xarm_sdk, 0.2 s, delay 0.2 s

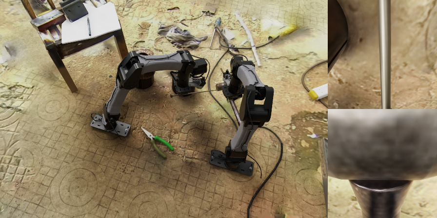R 294 -233 95, 0 -3 -100, 51 -86 3, 25. L 235 14 113, -3 4 -100, -87 -50 1, 7. Camera -460 -131 1135, 49 16 -86, 32 -95 0
right.set_servo_cartesian([294.5, -233.2, 94.9, 178.2, 0.8, 30.9])
right.set_gripper_position(227)
left.set_servo_cartesian([235.2, 13.8, 113.4, 179.7, 2.5, -60.1])
left.set_gripper_position(66)

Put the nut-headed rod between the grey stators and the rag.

right.set_servo_cartesian([325.6, -268.5, 94.7, 180.0, 0.5, 29.5])
right.set_gripper_position(0)
left.set_servo_cartesian([246.9, 6.4, 136.8, 180.0, 0.3, -60.7])
left.set_gripper_position(0)
